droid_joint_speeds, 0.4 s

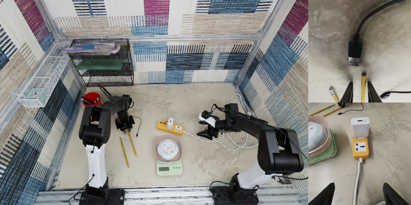R joints -3 90 48 -28 -51 -63, 311 -194 97, 25 76 -60, 94 -35 -4, 75. L joints -12 121 85 -60 3 -32, 354 220 17, -13 -4 -99, 34 -94 -1, 22. Camera -140 62 875, 64 -1 -77, -3 -100 -1

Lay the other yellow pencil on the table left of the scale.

[0.00, 0.00, 0.00, 0.00, 0.00, 0.00, 0.17, 0.01, -0.16, 0.47, -0.65, 0.02, 0.01, 0.75]
